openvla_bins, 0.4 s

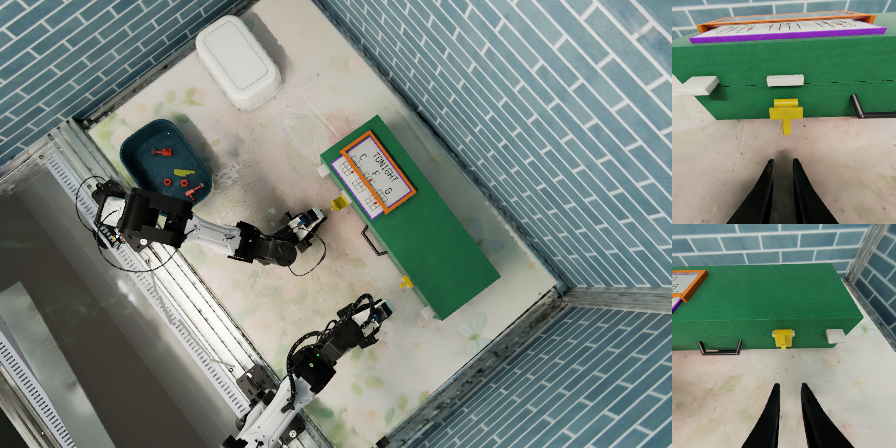R 103 193 1140, 69 -43 59, 59 80 -10, 21. L -40 -18 1252, 74 -49 46, 58 81 -7, 20. Camera 1269, 0 -13 -99

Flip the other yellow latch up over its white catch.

128 128 128 128 128 128 55 128 128 128 128 128 128 53
